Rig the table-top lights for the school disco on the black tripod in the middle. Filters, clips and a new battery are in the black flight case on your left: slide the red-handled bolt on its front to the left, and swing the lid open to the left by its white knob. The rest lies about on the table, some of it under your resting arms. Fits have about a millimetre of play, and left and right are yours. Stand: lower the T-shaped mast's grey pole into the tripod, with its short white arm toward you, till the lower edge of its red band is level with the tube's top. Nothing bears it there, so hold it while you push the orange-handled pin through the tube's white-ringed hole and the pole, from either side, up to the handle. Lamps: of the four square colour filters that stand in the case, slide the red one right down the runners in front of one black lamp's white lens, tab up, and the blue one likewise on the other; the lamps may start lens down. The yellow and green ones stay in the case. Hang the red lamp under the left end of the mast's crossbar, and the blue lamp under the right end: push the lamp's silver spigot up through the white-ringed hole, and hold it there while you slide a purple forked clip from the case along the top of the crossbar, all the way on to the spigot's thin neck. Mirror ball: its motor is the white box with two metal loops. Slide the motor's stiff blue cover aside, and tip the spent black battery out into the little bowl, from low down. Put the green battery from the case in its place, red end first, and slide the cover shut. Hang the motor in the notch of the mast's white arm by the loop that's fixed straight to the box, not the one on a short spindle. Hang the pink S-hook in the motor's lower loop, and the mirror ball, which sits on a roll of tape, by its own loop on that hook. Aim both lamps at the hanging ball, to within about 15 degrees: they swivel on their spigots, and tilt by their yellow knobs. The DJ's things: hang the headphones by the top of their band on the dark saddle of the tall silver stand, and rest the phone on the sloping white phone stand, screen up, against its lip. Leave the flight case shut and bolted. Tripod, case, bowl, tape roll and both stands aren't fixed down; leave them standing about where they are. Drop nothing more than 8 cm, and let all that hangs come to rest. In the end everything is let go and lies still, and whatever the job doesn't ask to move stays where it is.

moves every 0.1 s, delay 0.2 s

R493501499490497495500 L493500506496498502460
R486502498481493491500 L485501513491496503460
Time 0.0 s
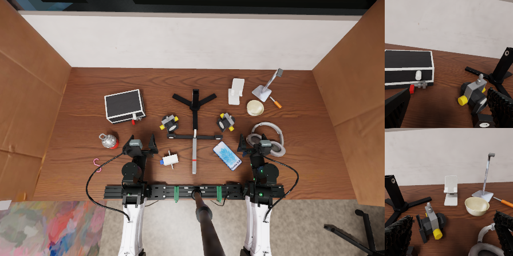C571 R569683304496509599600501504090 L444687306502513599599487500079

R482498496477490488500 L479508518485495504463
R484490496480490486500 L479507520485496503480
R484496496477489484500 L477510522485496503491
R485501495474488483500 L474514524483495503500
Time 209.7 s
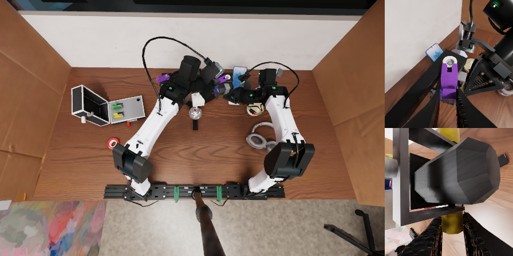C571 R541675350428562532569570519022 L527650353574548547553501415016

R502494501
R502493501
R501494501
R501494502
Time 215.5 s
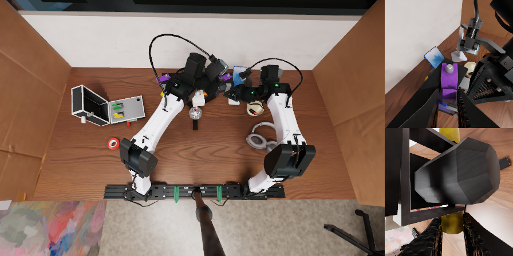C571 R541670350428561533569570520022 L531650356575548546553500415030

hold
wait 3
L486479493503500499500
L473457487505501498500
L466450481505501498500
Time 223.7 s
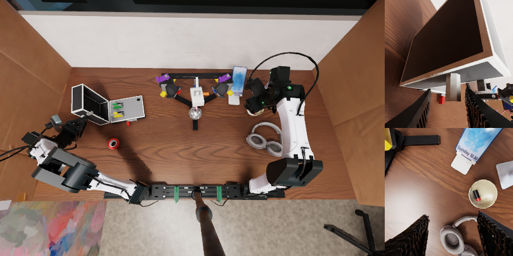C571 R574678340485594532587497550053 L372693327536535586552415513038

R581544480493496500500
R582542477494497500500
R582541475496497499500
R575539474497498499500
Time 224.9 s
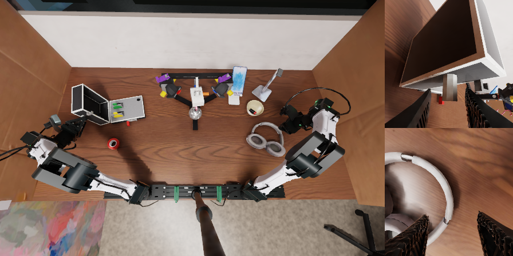C571 R624712327486596523580497559053 L372692327536535586553416512038

R509512494497506502500
R509510494497506502500
R509510494497506502500
R509509494497506502500
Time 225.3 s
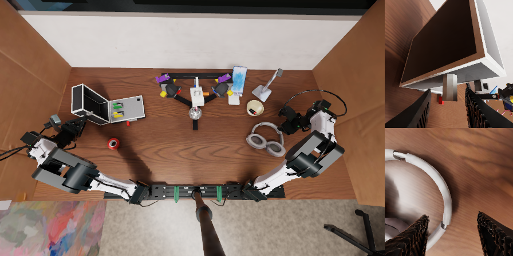C571 R624714327487596523580497559053 L372692327536535586553416512038

R509509494497506502500
R509507494498505501500
R508502496499504500500
R508499497500504499500
R507499497
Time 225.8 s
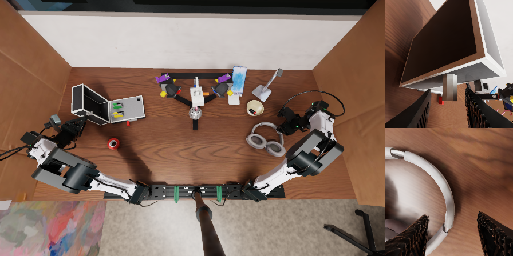C571 R624716326485597522581499558053 L372692327536535586553416512038

R505499499
R503499500
R502499500
hold
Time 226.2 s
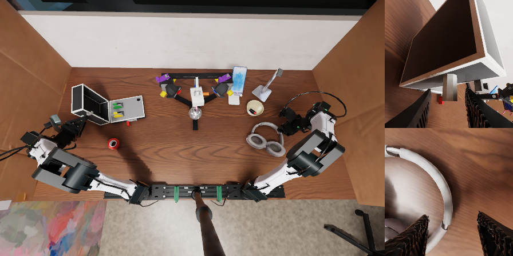C571 R625716326486597522583499556053 L372692327536535586553416512038

hold
hold
hold
R499508500 L500500500500500501474
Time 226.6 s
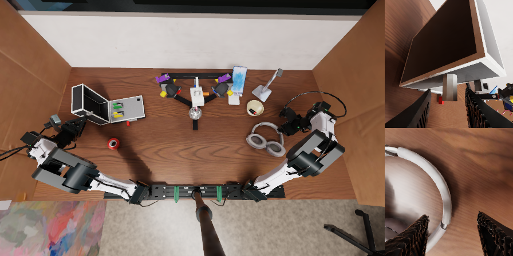C571 R626716326487597522583499556053 L372692327536535586553416512038

R498517500501500501500 L500500500500500501474
R494526497 L500500500500500500488
R491531495498501504500
R490532495498501505500
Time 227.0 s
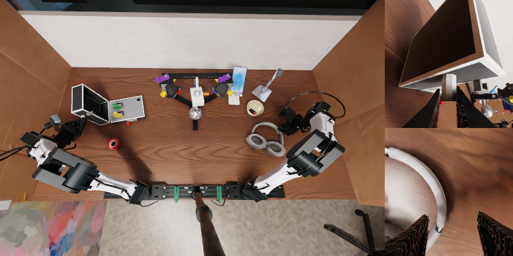C571 R627718327489596525583495556053 L372692327536535586552416512016

R490530495498501505500
R490520496499501504500 L500501500499500501506
R491512496499500504500
R492506497499500504500
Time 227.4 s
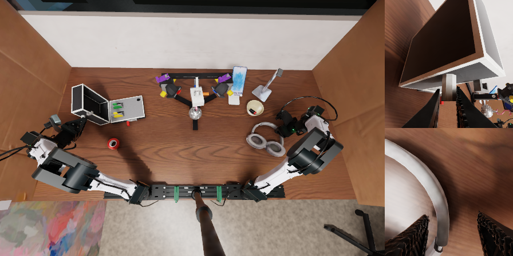C571 R626727326488596524584497555053 L372692327536535586552416512016

R493505498500500503500
R493505499500500503500
R493505498499500503500
R494504499500499503500
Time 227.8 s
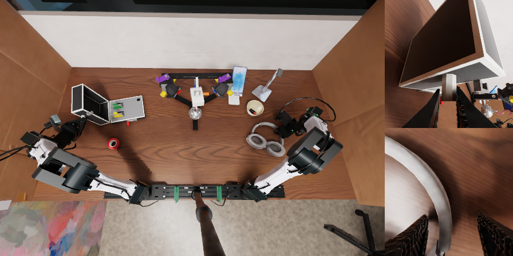C571 R626727326488596524584497554053 L372692327536535586552416512016

R495503499
R496503499
R498502499
R498501499
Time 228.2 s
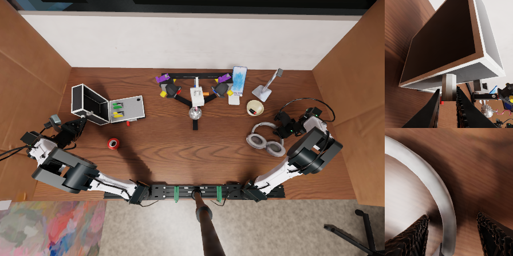C571 R625728326486596524584499554053 L372692327536535586553416512016

hold
hold
hold
hold
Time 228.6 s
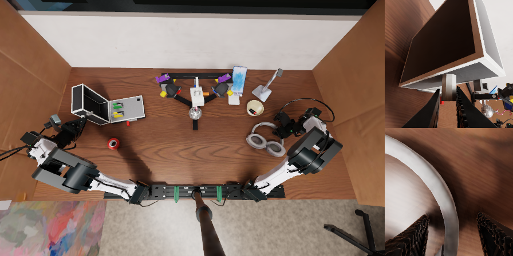C571 R625728325485596524584499554053 L372692327536535586553416512016

R500500500500500500460 L509497502497499510500
R500500500500500500460 L519494504494498520500
R500500500500500500467 L528492506491498526500
R501499500500500500486 L530494507490497527500
R501499500500500499489 L529498506491496525500
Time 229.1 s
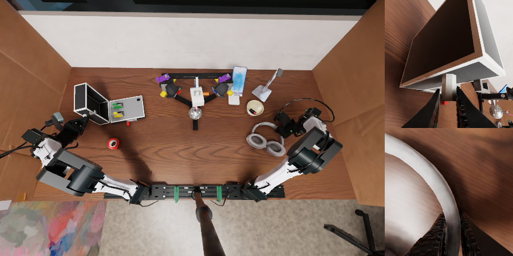C571 R624728325485596524584499554012 L379689329527547584572432515016

R501499501500500499489 L528500506492495524500
R501500500499500499489 L528502506492495524500
L528504506492495524500
L527507506493496525500
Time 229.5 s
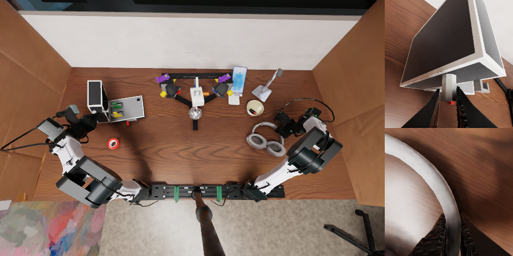C571 R624728325485596524584499554012 L391688332510560580590460519016

L527509506494496527500
L526512507494496527500
L525513507494496527500
L523516507494495527500
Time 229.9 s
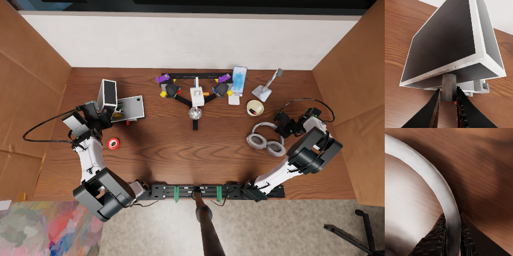C571 R624728325485596524584499554012 L402691334489565575598492521016

L523518506494495527500
L521525506493495527500
L519530505492496527500
L516532505492496528500
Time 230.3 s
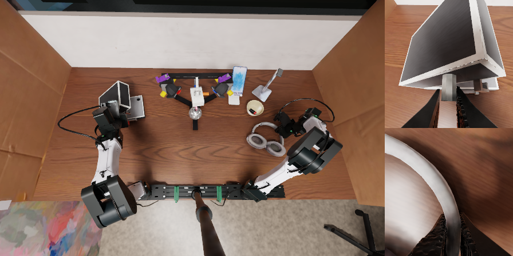C571 R624728325485596524584499554012 L412697336468565570595525520016

L515533505492496529500
L513536503492497529500
L511537502492497529500
L509530502495498524500
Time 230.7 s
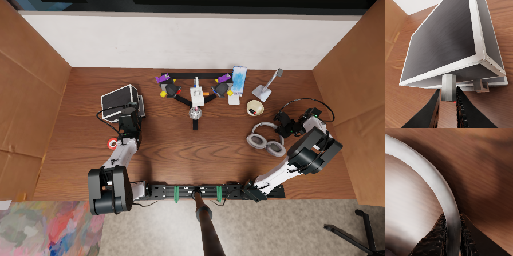C571 R624728325485596524584499554012 L418705338450557566584552518016

L508522502497498519500
L504512501499499510500
L502506501500499505500
L501503501
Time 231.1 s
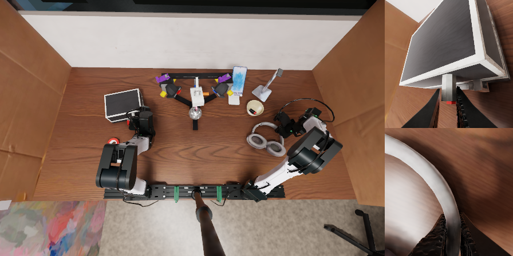C571 R625728325485596524584499554012 L422713339438547563569570516016

L501502501
L501502501
L501502501
hold
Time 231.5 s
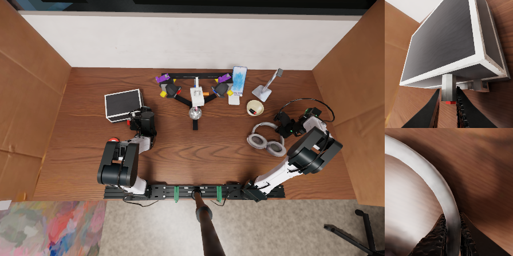C571 R625728325486596524584499554012 L422713339437546563569571516016

hold
hold
hold
hold
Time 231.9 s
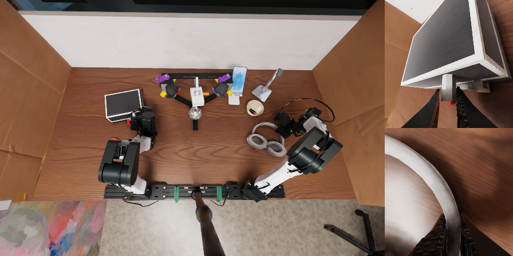C571 R625728325486596524584499554012 L422713339436545563567572516016

R503476506504500498490 L500502500501500498515
R507452510506500496490 L500502500501500498515
R506442512508500496490 L500504498499501498508
R503438515511500495490 L501505498
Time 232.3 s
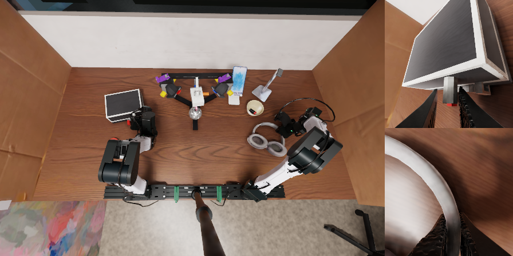C571 R626726325487597521584500554012 L422712340436543564567572518030

R499439521516499494490 L508497490500500497500
R496442524518499495490 L515488483501500496500
R490444532523499495490 L511485479505499489500
R485444540528499494490 L502486479509498482500
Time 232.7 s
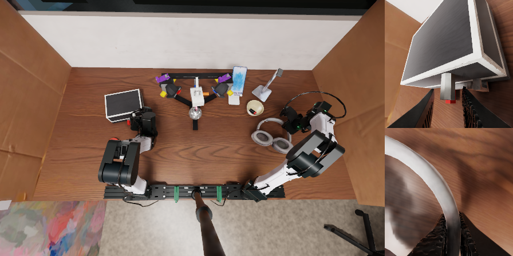C571 R629712329495595530583488554012 L425712336438547563569571515030

R479434549535498493490 L491499483510498475500
R472431550538498493490 L487508488511500470500
R469430549541497494490 L486514491510502467500
R466432543540496495490 L490515493510505466500
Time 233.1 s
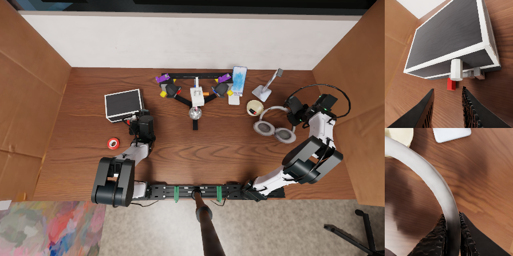C571 R630696345509581558578457547012 L421710331444552565580556524030

R467441531537497495490 L494518494509506466500
R469447523535498495490 L497522494508507465500
R470456513532499495490 L500520495507509468500
R472462507530499495490 L503518496506510471500
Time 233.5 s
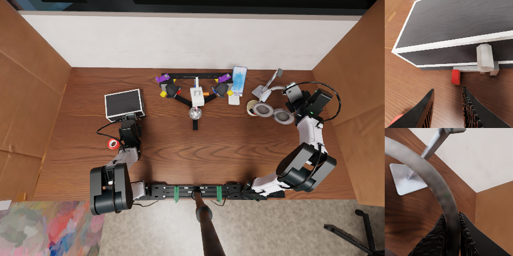C571 R624678360518545588567429523012 L413715328460561568592526530030

R477477502526500495490 L510514497504510480500
R481490500523500495490 L514509499503508487500
R489491508521500493490 L513505500501506493500
R496492517519499492490 L508505498500504495500
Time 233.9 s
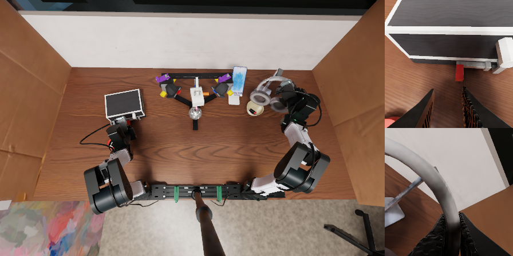C571 R618667365521506598555417493012 L412719327478564574596504526030

R500504517509499497490 L505505497500503497500
R501508515502499500490 L504505497500502497500
R499494510503499500490 L503504497
R497481506505498499490 L502502498
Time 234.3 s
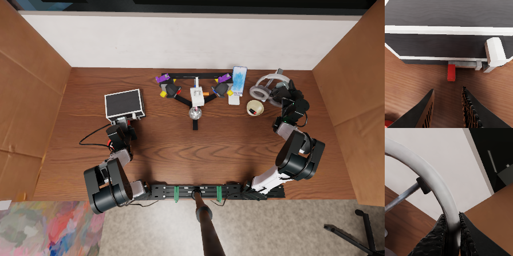C571 R620675370522500598552416488012 L414719327482565574597501524030

R495477503506498499490
R494478503506498499490
R494479502505498499490
R494479502505498499490
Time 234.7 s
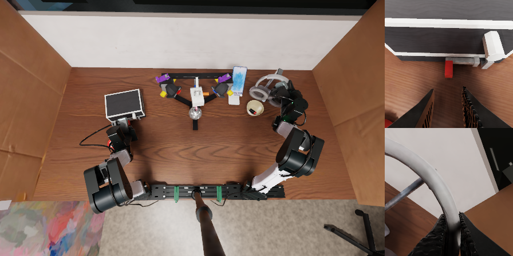C571 R620675370522500597552416488012 L414720326483565574597500523030

R495481502505498499490
R496484500504498499490
R497486499504498499490
R497488499503499500490
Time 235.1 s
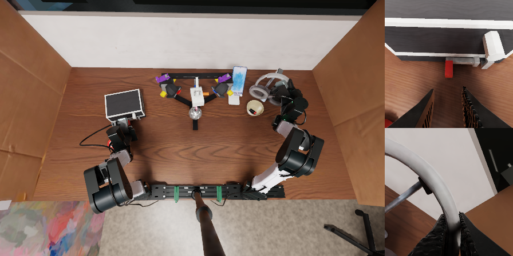C571 R619673371522498598552416487012 L414720326483565574597500523030

R498490499
R498491499
R498492499
R499494499
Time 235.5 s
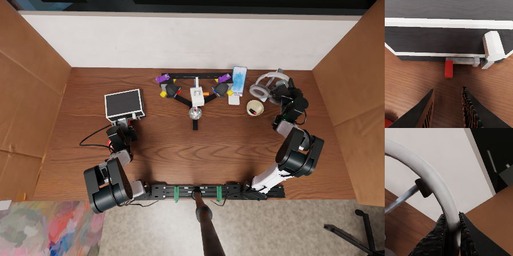C571 R619671371522496598552416485012 L414720326483565574597500523030

R499498500
hold
hold
hold
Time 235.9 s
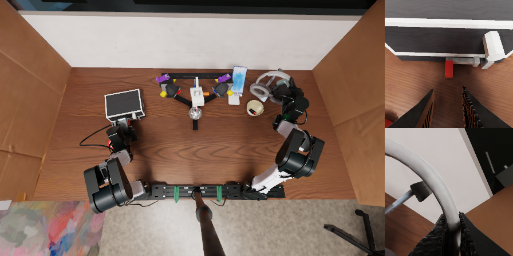C571 R619669371521495598552416484012 L414720327483564574597500523030

R504502509500499501490 L497499513501501501500
R507503518500499503490 L495499527502502502500
R510508525499499503490 L495505532501502502500
R511525528496500504490 L495506531501501503500
R508538522494500504490 L501507526
R506540515495500503490 L503508523
